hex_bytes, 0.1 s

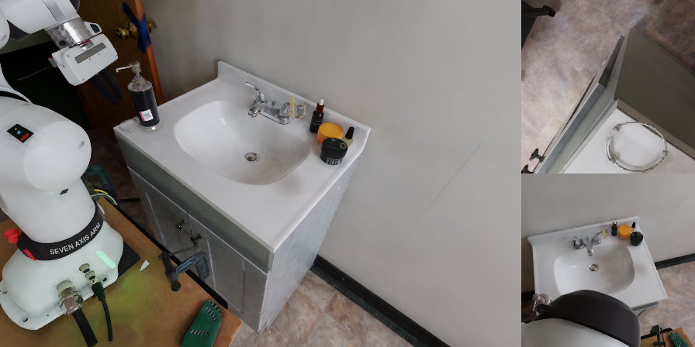R -397 453 718, 39 91 -12, 7 10 99, 24. Camera 534, 5 72 69, 100 -6 0

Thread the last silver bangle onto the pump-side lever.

7F57C28217EF812828B7D
